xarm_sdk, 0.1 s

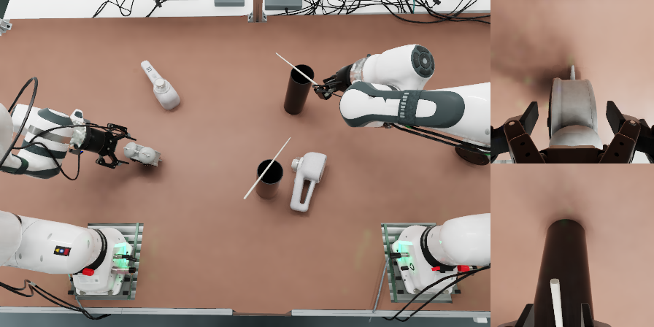R 487 -200 227, 38 37 -85, -69 72 0, 42. L 332 456 72, 1 -60 -80, 93 -28 23, 83. Camera -41 36 1041, 32 1 -95, -1 -100 -2
right.set_servo_cartesian([486.6, -199.7, 227.0, 179.8, 32.0, -136.5])
right.set_gripper_position(404)
left.set_servo_cartesian([332.1, 455.6, 71.6, 164.2, 33.8, 64.3])
left.set_gripper_position(799)

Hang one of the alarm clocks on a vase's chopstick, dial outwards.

right.set_servo_cartesian([486.6, -199.6, 227.1, 179.8, 32.0, -136.4])
right.set_gripper_position(406)
left.set_servo_cartesian([331.8, 455.6, 71.6, 164.3, 33.8, 64.3])
left.set_gripper_position(764)
